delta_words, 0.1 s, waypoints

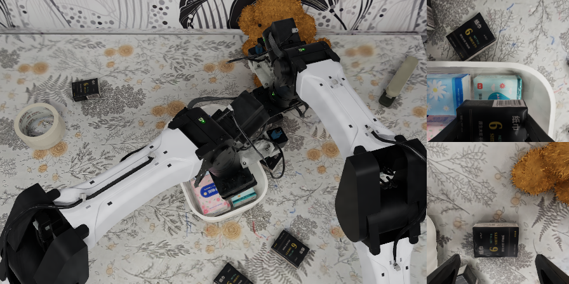R 119 749 451, -10 97 24, 89 -2 45, 85. L 36 726 285, 25 96 12, 40 1 -92, 56. Camera 808, -1 90 44, 100 1 0

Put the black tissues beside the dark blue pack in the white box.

R left 1 down 12 near 2 tipnear 2 open 1 L right 5 up 9 away 1 tipright 1 close 15
